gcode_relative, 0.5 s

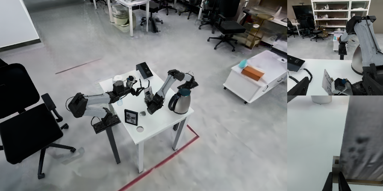R 51 24 39, 85 12 -51, 15 -99 2, 11. L 40 103 290, 8 -100 -5, -100 -8 -1, 94. Camera -739 539 1116, 59 -36 -73, -52 -86 1

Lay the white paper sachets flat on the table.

T1 G91 G1 X0.0 Y-0.1 Z3.8 A0.0 B0.0 C0.0 S0.0
T2 G91 G1 X0.0 Y0.0 Z0.0 A0.0 B0.0 C0.0 S94.6
